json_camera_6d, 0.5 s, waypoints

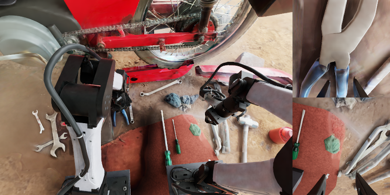R 285 90 586, -6 45 89, 86 -43 27, 43. L -130 63 724, -3 48 87, 84 -46 29, 33. Camera 703, 6 -44 -90
{"right": {"position": [0.285, 0.090, 0.586], "rotation": [-0.502, -0.787, 0.359, 0.863, -0.428, 0.270], "gripper": 0.043}, "left": {"position": [-0.130, 0.063, 0.724], "rotation": [-0.542, -0.744, 0.390, 0.840, -0.461, 0.288], "gripper": 0.033}}

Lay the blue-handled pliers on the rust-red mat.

{"right": {"position": [0.285, 0.090, 0.586], "rotation": [-0.502, -0.787, 0.359, 0.863, -0.428, 0.270], "gripper": 0.044}, "left": {"position": [-0.128, 0.064, 0.724], "rotation": [-0.550, -0.738, 0.391, 0.835, -0.466, 0.293], "gripper": 0.000}}
